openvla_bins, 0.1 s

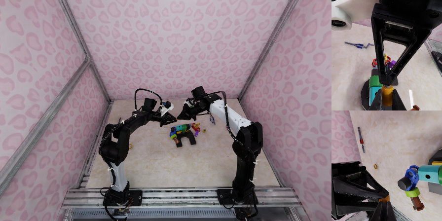R 83 43 843, -71 42 56, 69 56 46, 5. L 54 57 851, 96 18 23, 8 59 -80, 14. Camera 872, -1 -66 -75

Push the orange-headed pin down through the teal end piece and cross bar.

128 128 128 128 128 128 56 128 128 127 128 129 129 0
